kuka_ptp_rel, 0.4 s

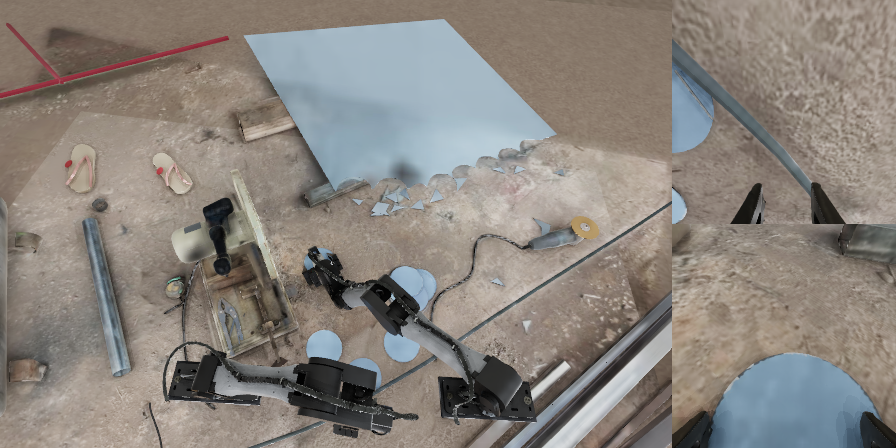R joints 48 200 137 30 17 2, 459 125 19, 75 41 -52, 54 -83 13, 93. L joints -97 151 62 -3 0 0, -38 0 71, 0 2 -100, -99 12 0, 31. Camera -111 44 1224, 52 1 -85, 5 -100 2

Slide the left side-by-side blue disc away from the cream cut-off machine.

R: PTP_REL {A1 -2.45, A2 -1.31, A3 -3.63, A4 2.62, A5 -1.81, A6 -1.44}
L: GRIP(31.8)
